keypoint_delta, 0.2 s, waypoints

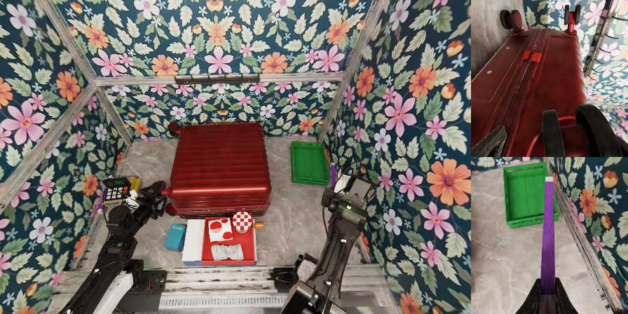R 353 679 375, 23 71 66, 94 0 -33, 14. L -305 706 407, 39 15 91, 4 -99 14, 92. Camera 897, -1 77 64, 100 2 0

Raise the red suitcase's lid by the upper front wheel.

R500500500513500495487500504 L502487509495473494497484514
